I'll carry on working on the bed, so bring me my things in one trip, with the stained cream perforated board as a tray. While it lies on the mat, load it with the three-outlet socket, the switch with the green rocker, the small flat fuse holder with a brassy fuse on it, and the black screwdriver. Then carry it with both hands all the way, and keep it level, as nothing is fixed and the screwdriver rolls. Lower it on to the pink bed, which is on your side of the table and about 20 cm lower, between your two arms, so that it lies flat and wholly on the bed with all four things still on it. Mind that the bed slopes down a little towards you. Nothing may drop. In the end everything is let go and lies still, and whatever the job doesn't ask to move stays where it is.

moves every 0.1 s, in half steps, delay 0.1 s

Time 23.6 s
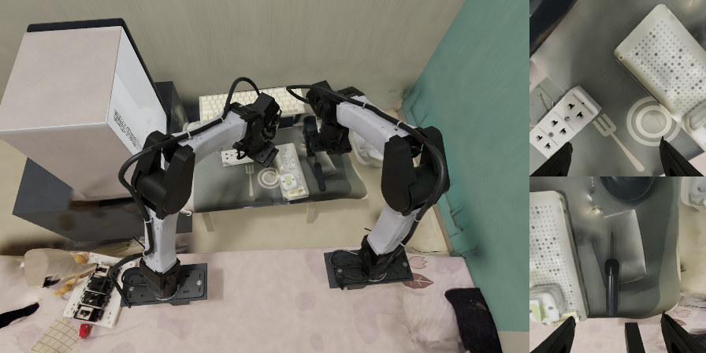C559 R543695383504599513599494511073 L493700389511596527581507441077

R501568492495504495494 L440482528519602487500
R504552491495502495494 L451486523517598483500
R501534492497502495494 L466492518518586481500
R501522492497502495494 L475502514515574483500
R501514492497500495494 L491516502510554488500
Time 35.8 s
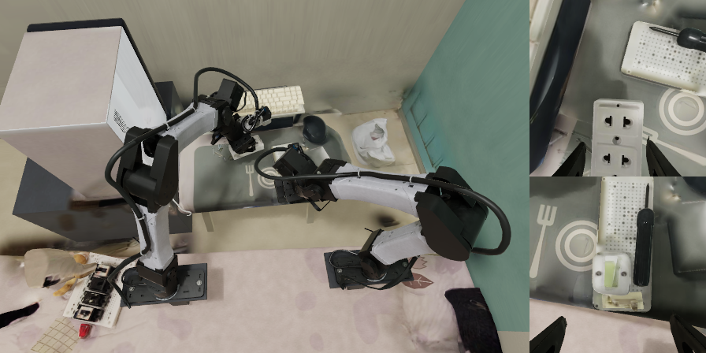C559 R522701360487584552597499525091 L489696398535590527550507414052

R521544486524514504500 L545488498494396497500
R515530507514512503500 L548486507498396498500
R513528505508508499500 L552484516503394496500
R509512506504506499500 L555490522505394497500
R506502503 L553500520505394497500
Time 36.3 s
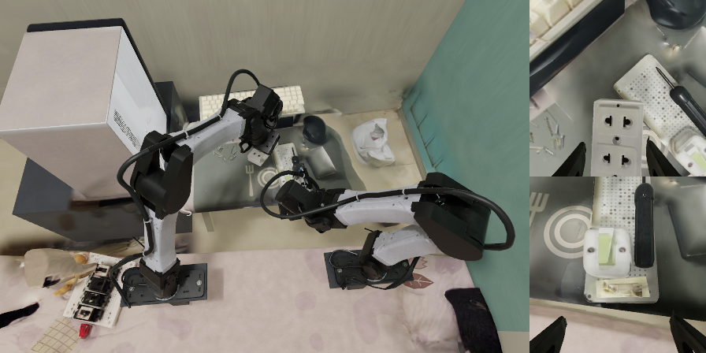C559 R524710356488577563598498521091 L501694395517591537589503454052

R501494504 L549506519509398496500
R501492504 L547508521513404496500
R501494504 L537514519513420496500
R499494504 L529522520515434497500
R499494504 L515524517514456499500
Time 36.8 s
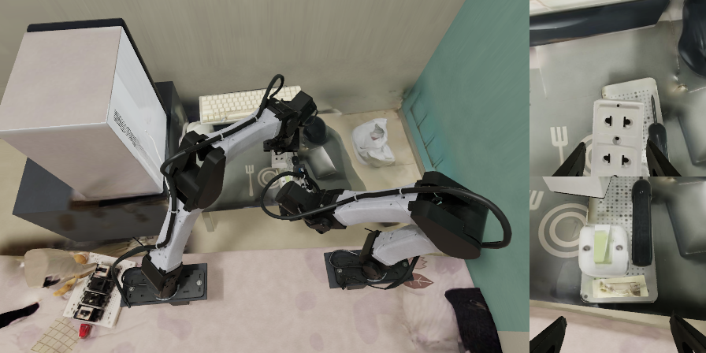C559 R524710356489577563598498520091 L511698396496592539600502505052

R499492504 L508524514512474500500
R499492504 L506512511512486502500
R499492504 L503508507509492506500
R499492504 L498510502506494509500
R499492504 L500510502504496509500
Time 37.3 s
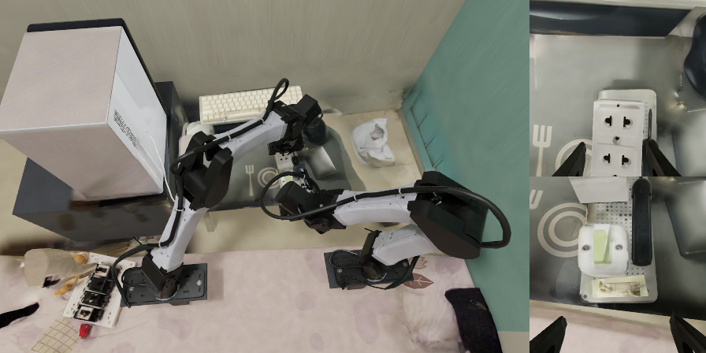C559 R525710356489577563598498520091 L512701397493591541598499520052

R499492504 L500512500504498509500
R499492504 L500512500504498509500
R499492504 L500512500504498509500
R498494502 L500512500504498509500
R498494502 L500510500504498509500
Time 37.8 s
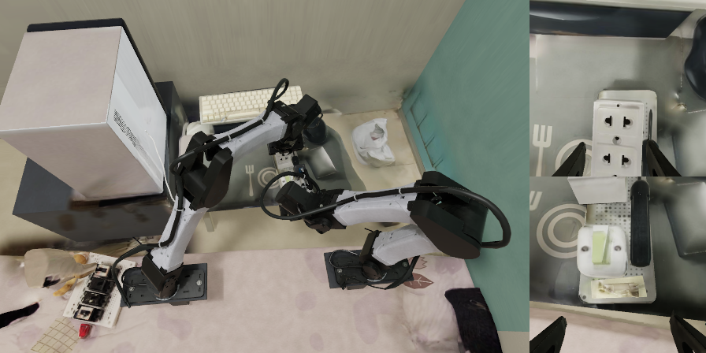C559 R525710356489577563598497520091 L512701397493591541598499520052

R498494502 L500512500504498509500
R498494502 L502510500503498507500
R498494502 L500510500503498507500
R498494502 L500508500503498507500
R498494502 L500508500503500507500
R498494502 L502508500503500507500
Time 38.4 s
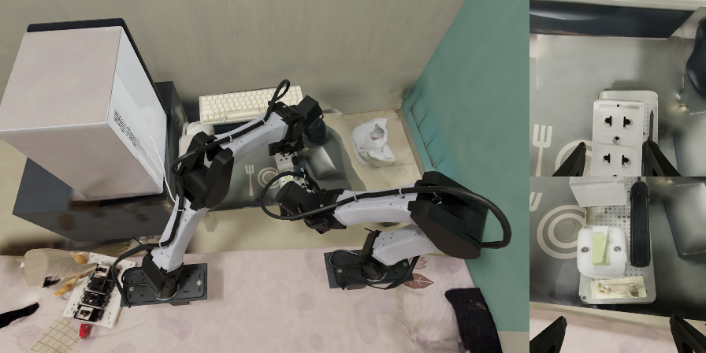C559 R525710356489576564598498520091 L512701397492590542598500521052

L502508500503500507500
L502508500503500507500
L502508500503500507500
L502506500503500507500
L502504500
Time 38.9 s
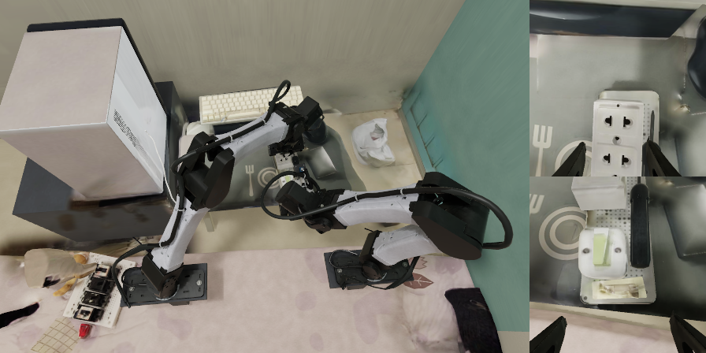C559 R525710356489576564598498520091 L512702397490590542598501521052

hold
L499494504
L499494504
L502494502
L499494504
L500504502
L500514502
L500522502
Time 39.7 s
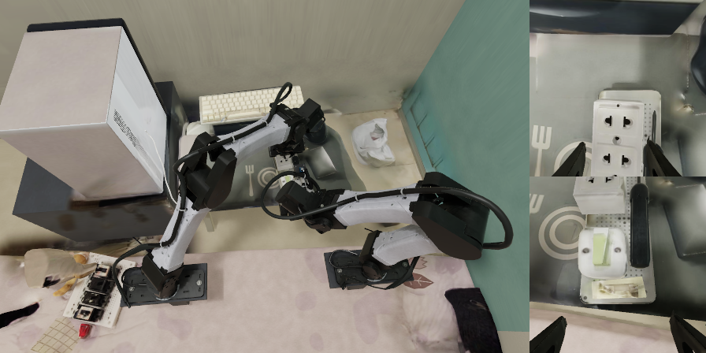C559 R525710356489576564598498520091 L512703397490590543598502520052

L494530497
L494528497
L495524495
L496516497500498502523
L497514495500500502523
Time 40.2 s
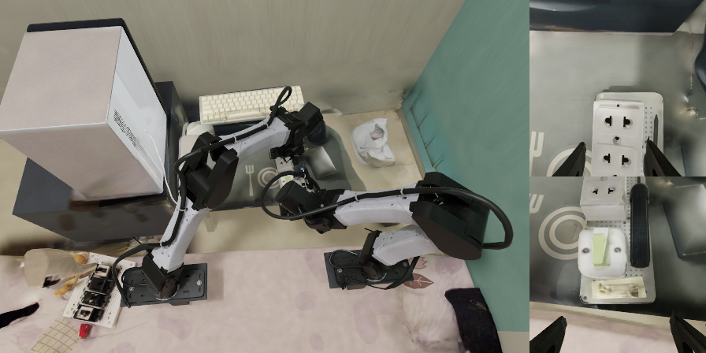C559 R525710356489576564598498520091 L512706398490589544598501520057

L497514495498500502512
L495512495
L497508495
L497508495
L500500500498500502518
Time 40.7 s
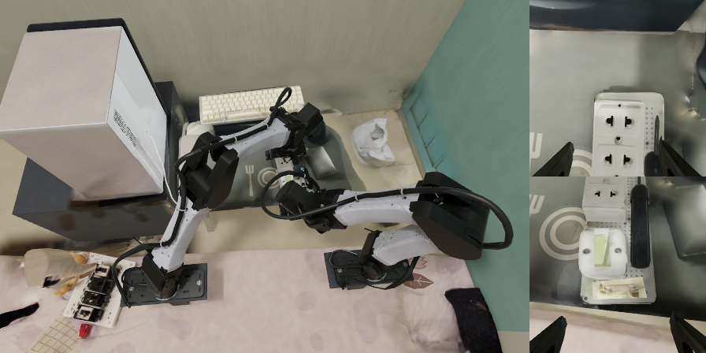C559 R524709356489576564598498520091 L512706398490589544598501521074

L502492502498500502518
L506482499492500499509
L514472499489500496500
L522472492479500490500
L527482485472498487500
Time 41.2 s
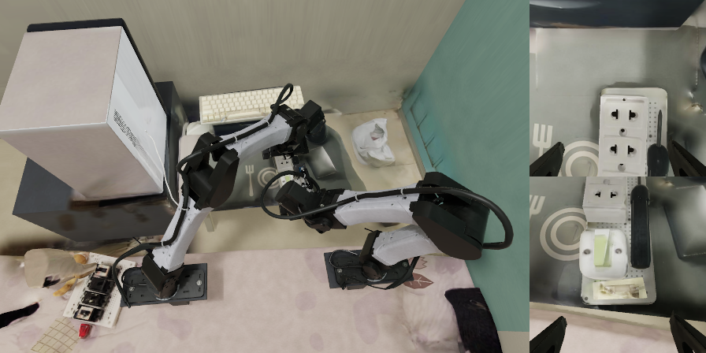C559 R524709356489576564598498520091 L512704396487591539598505520091

L532498481468498484500
L534508482468498484500
L527512487474498485500
L521510494481496484500
L512504500488496488500
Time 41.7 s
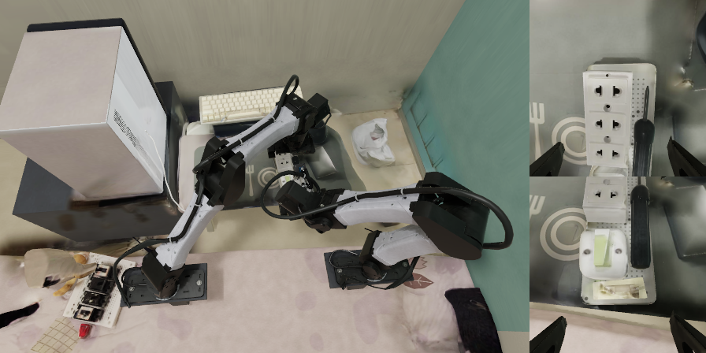C559 R524709356489576564598498520091 L516703392490597522598506519091

L506500503492496490500
L501498504495496493500
L499500504495496493500
L499500506497496495500
L497500506497496495500
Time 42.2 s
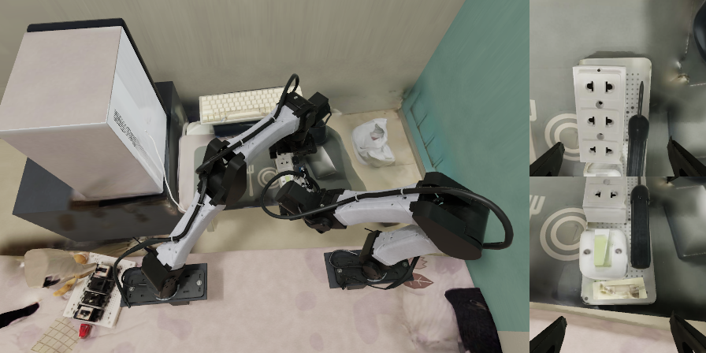C559 R524709356489576564598498520091 L518704391493598519598504519091

L497500506497496495500
L497500506497496495500
L497500506497496495500
L497500506497496495500
L497500506497496495500
L497500506497498495500
L497500506
hold
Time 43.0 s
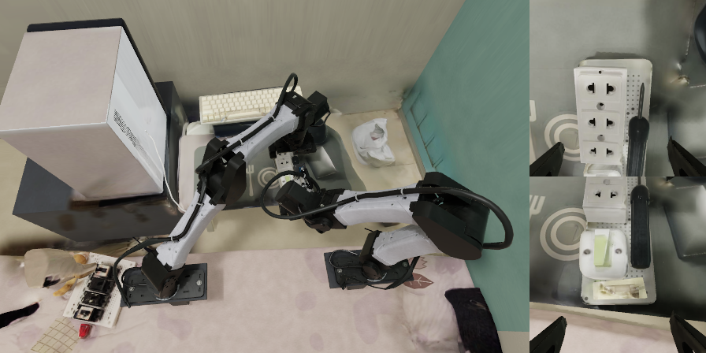C559 R524709356489576564598498520091 L517704392494598518598503520091

hold
hold
hold
R499502506 L500506502
R498504512 L496514501
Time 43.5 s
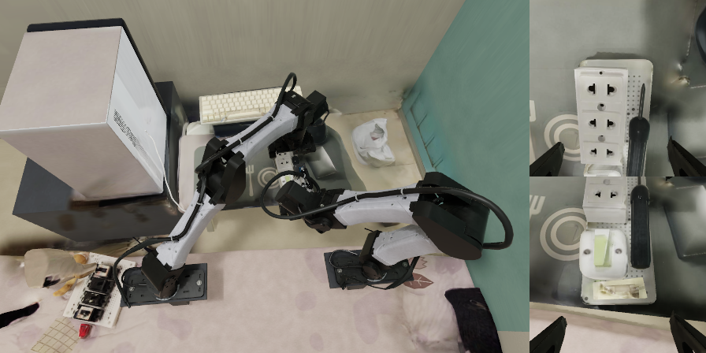C559 R524709356489576564598498520091 L517704392494598517598502520091

R494506519 L494528501
R495512528 L489536494
R495522528 L491530494
R495528526496496497500 L493526493
R494532521494494497500 L493516493
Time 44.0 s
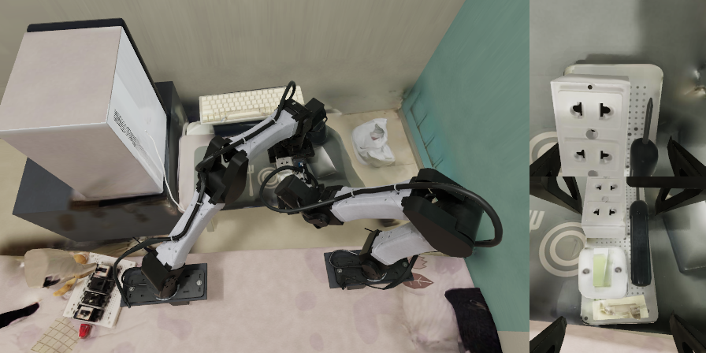C559 R523709361488574566598500518091 L517713393494598517598502521091

R497534518494494497500 L495506495
R499532508493494495500 L496496497
R500528500492494497500 L496500497
R501522496494496497500 L496498497
R501518496494498499500 L496498497
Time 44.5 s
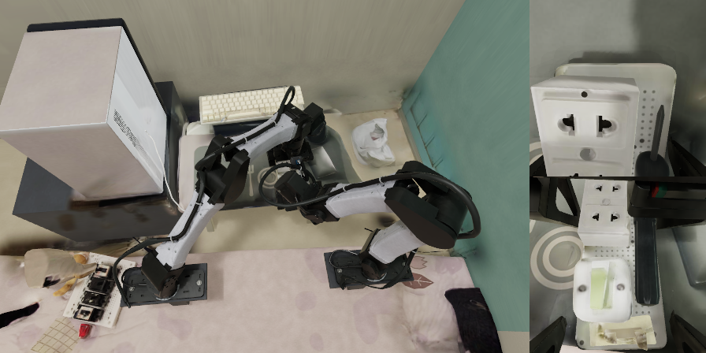C559 R522712365488574566598499519091 L517716392494598517598502521091

R505518495494498497500 L496498497
R503518494494498497500 L496498497
R503518494494498497500 L496498497
R503518494494498497500 L496498497
R503516494494498497500 L496498497
R503516494494498499500 L496498497
R503512496 L496498497
R503512496 L496498497
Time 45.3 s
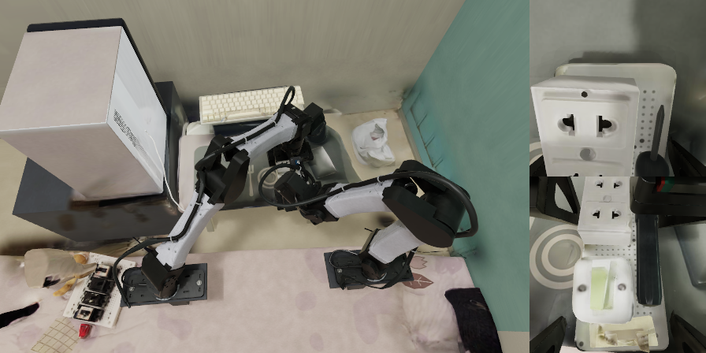C559 R522713365488575565598499520091 L517716392494598517598502521091

R503512496 L496498497
R503512496 L496498497
R503512496 L496498497
R503512496 L496498497
R503512494 L496498497
R505510495 L496498497
R505508497 L496498497
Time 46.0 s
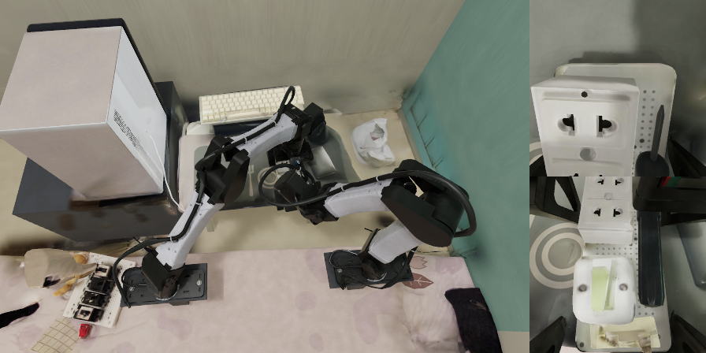C559 R522713365487575565598499520091 L517716392494598517598502521091

R505508497 L496498497
R505506497 L496498497
R505508497 L496498497
R505508497 L496498497
R505508497 L496498497
R505506497 L496498497
R505506497 L496498497
R505506497 L496498497
R507508497 L498498498
R509512498 L498496498
R509512496498500498494 L498496498500500500494
R511512494499500496494 L498496498500500500494
R510512492499498496488 L498496498500500500488
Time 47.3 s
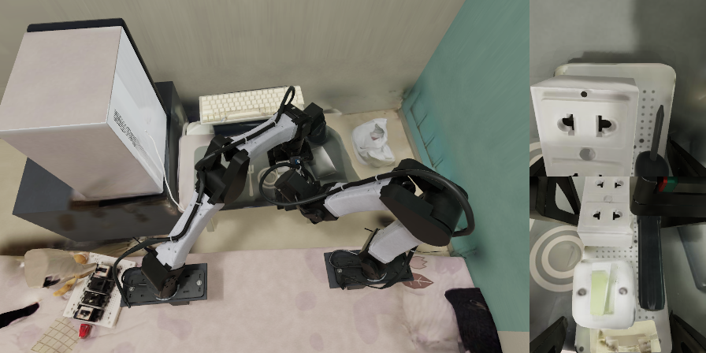C559 R522713366487575565598500520087 L517716392494598517598502521088

R508512491496498497488 L498496498500500500488
R506512491496498497488 L500496498500500498488
R504512489496498499488 L500496498500502498494
R504512491496498499494 L500496498500502500494
R504512489496498497494 L500496498500500500494
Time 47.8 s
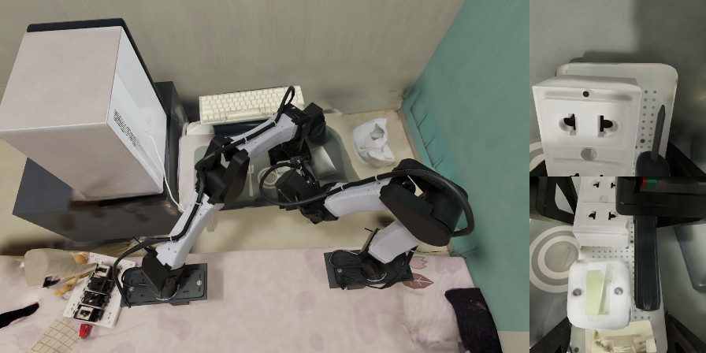C559 R522714366488575565598499519080 L517716392494598517598503521081

R503502492496498497494 L502490500502500498504
R501492494497498495504 L504484503503500496500
R499482496497498493500 L504474503501500494500
R494472499499498494500 L505464505503500492500
R498464500 L505456505503500492500
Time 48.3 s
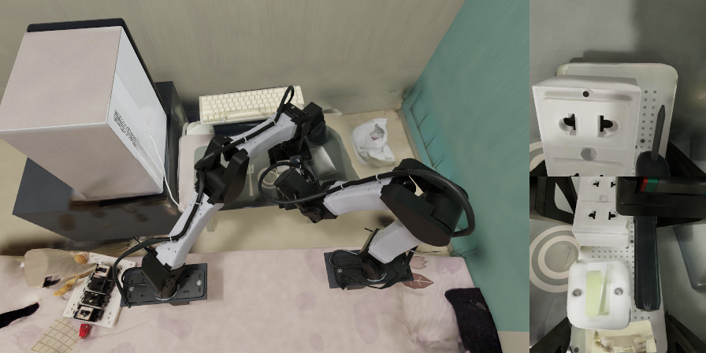C559 R522713366489576564598498519080 L517715392495599515598502520081

R498456502 L501446504507500495500
R498454502506498499500 L499440504509500498500
R496452501508498499500 L494436509510500500500
R495454505510498502500 L494436513514500501500
R497460506510500502500 L494440513514500501500
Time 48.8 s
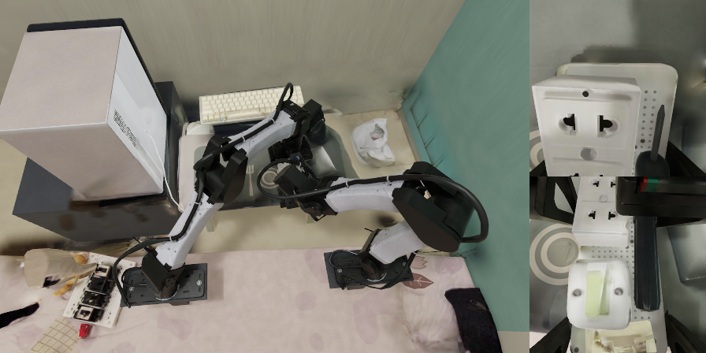C559 R523709364491579561598496520080 L518713390498599512598499521081

R495466505510500502500 L494448513514500501500
R495468507510500502500 L493448515514502501500
R492468509510500502500 L491448517514502501500
R492468509510500502500 L491448517514502501500
R492468509512500502500 L491448517516502501500
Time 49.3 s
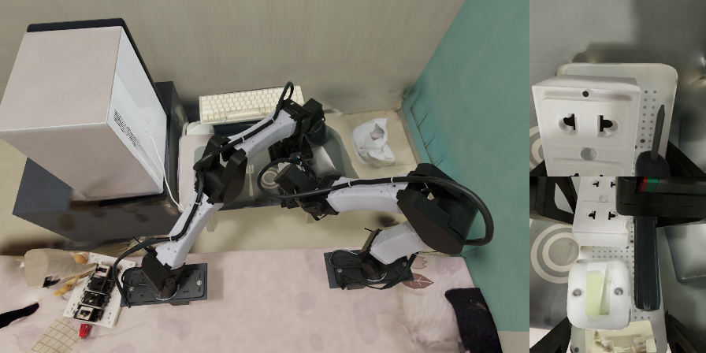C559 R524709364491579561598495520080 L518712390499599511598499522081

R492470509512500502500 L491448517516502501500
R492470509512500502500 L489448514514502503500
R492470509510500502500 L489450514514502503500
R492470509510500502500 L491450517514502501500
R492470509512500502500 L491450517516502501500
R492470509512500502500 L491450517514502503500
R492470509510500502500 L489450514514502503500
R492470509510500502500 L491450517516502501500
R494472509510500502500 L493450517514502501500
R494472509510500502500 L489452514514502503500
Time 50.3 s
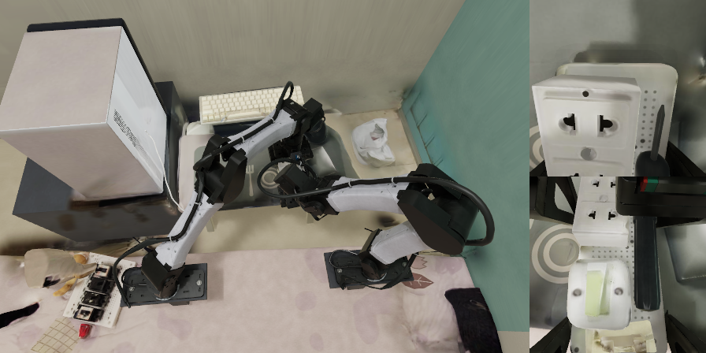C559 R524708364491579561598495520080 L518712390498599512598499522081

R492472509510500502500 L491450515514502501500
R492472509510500502500 L491452515514502501500
R494472509510500502500 L491452515514502503500
R494472509510500502500 L491452515514502503500
R494472509510500502500 L491450515514502501500
R494472509510500502500 L493452517514502501500
R494472509510500502500 L491452515514502503500
R492472509510500502500 L491452515514502503500
R494476509510500502500 L491454517514502503500
R494480509510502502500 L491458517514502503500
R494482509508502501500 L491460517514502503500
R495482507508502501500 L491460515514502503500
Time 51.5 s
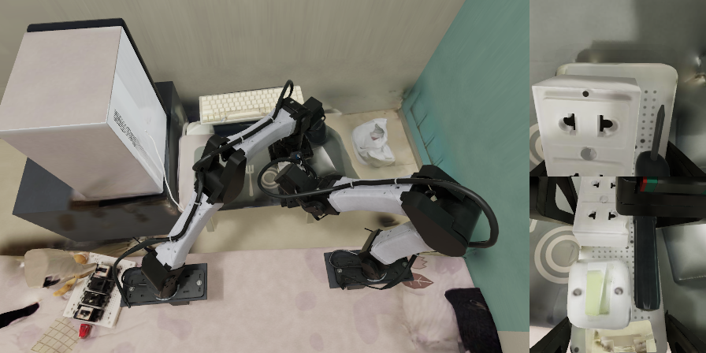C559 R524707364491578562598495521080 L518711390499599512598499522081

R494482509508500501500 L491460515514502503500
R493482505508500501500 L490458512514502503500
R492484501508500501500 L486456508514502503500
R490484490506500503500 L484456497514500503500
R488488479506498503500 L480458486512500502500
R486492467 L478462474511498504500
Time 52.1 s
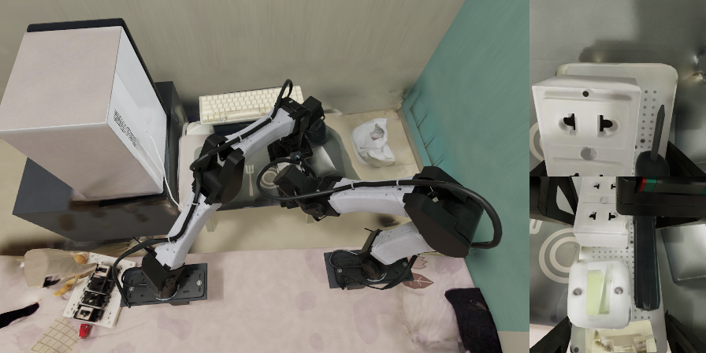C559 R523706363491577563598494521080 L517709389499599513597498522081

R485494461504498503500 L478466465511498504500
R487498449502498502500 L475468457511496504500
R486500443502496502500 L475470451511496504500
R486502434502496502500 L472472442513494505500
R484502430502496500500 L471474438513494505500
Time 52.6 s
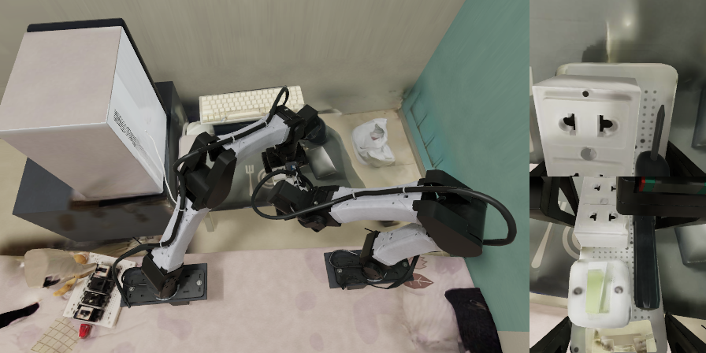C559 R520704354488576564597495524080 L513708379498599512597499526081

R484504424500494502500 L468474431513494505500
R482502421500494502500 L466474429513494505500
R478502419502494502500 L463472424513492505500
R476502418502494502500 L463472424515494505500
R475504416502496500500 L462476422515494505500
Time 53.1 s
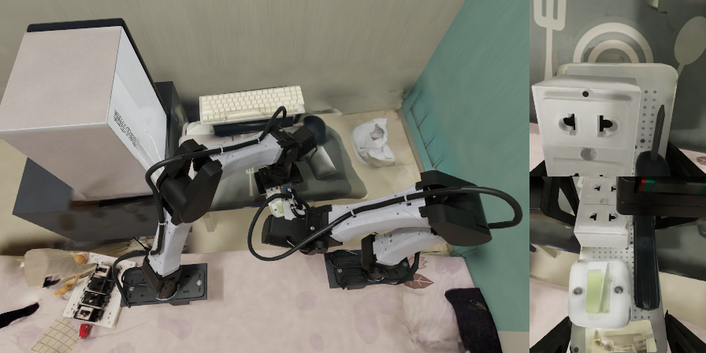C559 R516704337483576563595495530080 L508707362497599511595499532081

R475506414500496500500 L464478420514494503500
R474510412500496500500 L462482418513494505500
R476512412500496500500 L464484418514494503500
R478524412500496500500 L467496417514494503500
R479534413500494498500 L468506419514494501500
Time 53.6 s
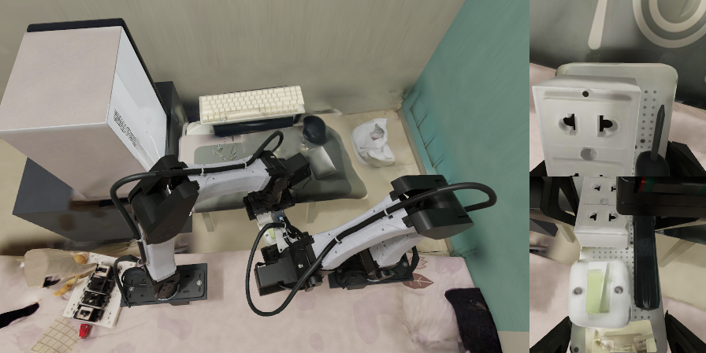C559 R510704319479575562593497535080 L501707344495599512593501537081

R481548415 L470522421514494501500
R483556417500496498500 L471530424512494500500
R484568422500496498500 L473542426512494500500
R487576424501494496500 L472552430512494500500
R486584430499496496500 L472564434510494500500
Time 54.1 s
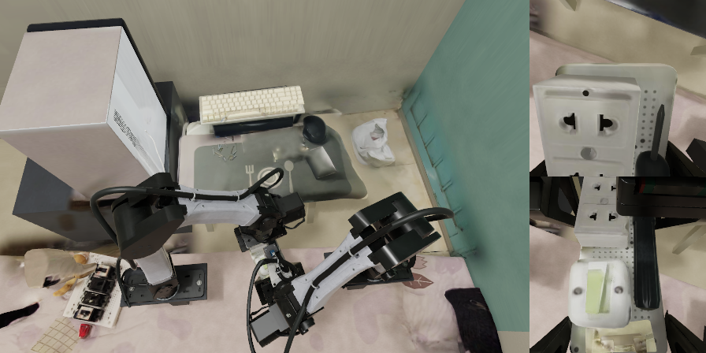C559 R506713301476575562592497540080 L495716326493599513591501541081

R488588435501496496500 L472570440510494500500
R490592443 L475576447510496502500
R493598448499498496500 L478582453510498502500
R496600457 L481584462510498502500
R496600465 L481584468509500504500
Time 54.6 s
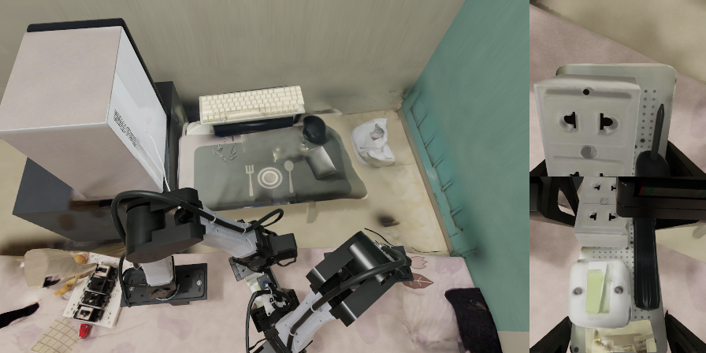C559 R502730289474575561590496543080 L491733313494599514590499544081

R498600475502502498500 L483580481511500504500
R503600484504502499500 L488578490511500504500
R505596495508500499500 L490572498513500505500
R510594502510500500500 L491568504515500505500
R511588506510498500500 L492560509518498503500
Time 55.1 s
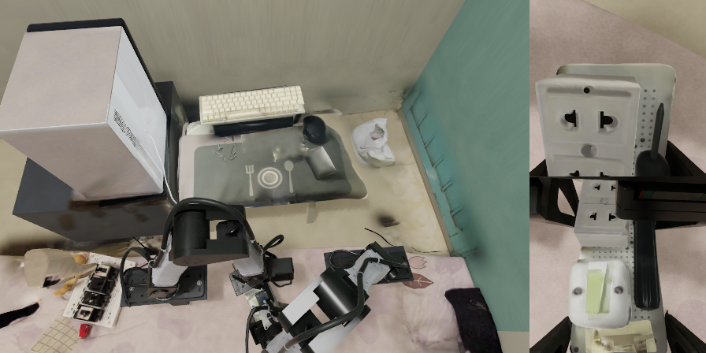C559 R500748283474575561591497542080 L489751307492598515590501543081

R513582508512498500500 L496554511518498503500
R517572509512500500500 L500544512518500503500
R520564512512500500500 L502536513518500503500
R518550511510500500500 L502524513516500503500
R520540512509500498500 L501514514516500503500
